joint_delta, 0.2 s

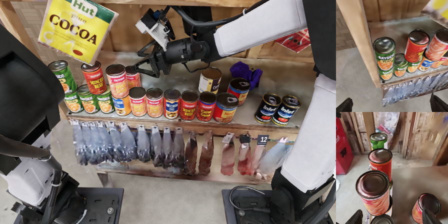R joints 29 102 61 12 -48 -24, 343 102 188, 15 94 -32, 99 -15 2, 65. L joints 70 68 54 -72 62 85, 203 355 222, 84 -26 -48, -29 -96 1, 85. Camera -129 12 494, 67 1 -74, 2 -100 0

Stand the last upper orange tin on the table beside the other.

R516507503472490485501 L500500500500500500501
